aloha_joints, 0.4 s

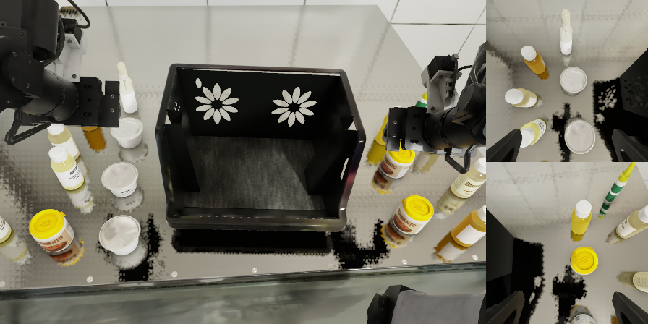R joints -30 69 49 -30 -10 -15, 300 -363 146, 62 -14 -77, -21 -98 1, 87. L joints -9 78 61 -32 -1 -2, 372 182 175, 64 -7 -77, -10 -99 1, 92. Camera -74 3 556, 63 -12 -76, -12 -99 5
[-0.149, 1.360, 1.061, -0.560, -0.011, -0.042, 1.00, -0.526, 1.213, 0.847, -0.532, -0.179, -0.263, 0.94]

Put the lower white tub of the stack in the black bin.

[-0.197, 1.532, 0.926, -0.104, -0.076, -0.085, 1.00, -0.580, 1.338, 0.656, -0.063, -0.228, -0.242, 0.93]
